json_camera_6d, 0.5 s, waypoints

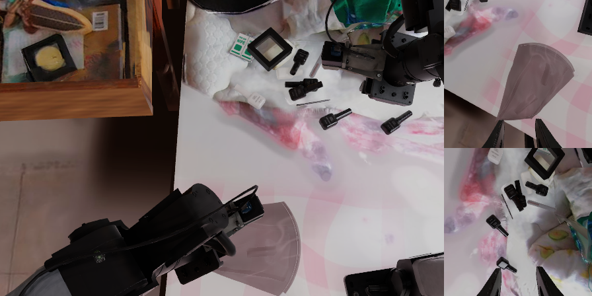R 245 -118 702, -16 0 99, 19 -98 3, 38. L -13 123 631, 42 2 91, 43 88 -22, 35. Camera 815, 0 -29 -96
{"right": {"position": [0.245, -0.118, 0.702], "rotation": [-0.969, -0.194, -0.154, 0.192, -0.981, 0.028], "gripper": 0.038}, "left": {"position": [-0.013, 0.123, 0.631], "rotation": [0.798, -0.483, -0.360, 0.430, 0.875, -0.222], "gripper": 0.035}}

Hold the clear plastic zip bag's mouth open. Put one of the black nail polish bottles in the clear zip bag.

{"right": {"position": [0.216, -0.119, 0.754], "rotation": [-0.962, 0.204, -0.181, -0.197, -0.979, -0.057], "gripper": 0.038}, "left": {"position": [0.066, 0.160, 0.667], "rotation": [0.862, -0.243, -0.444, 0.139, 0.957, -0.254], "gripper": 0.034}}
